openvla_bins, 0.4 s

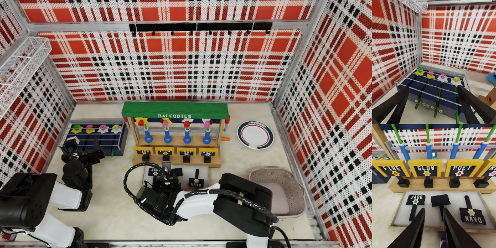R -68 207 849, 0 -39 92, 100 1 0, 34. L -409 80 869, -28 -72 63, 95 -27 12, 93. Camera 877, -1 -64 -77

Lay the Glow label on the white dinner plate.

126 118 145 139 127 125 92 128 128 128 128 128 128 255
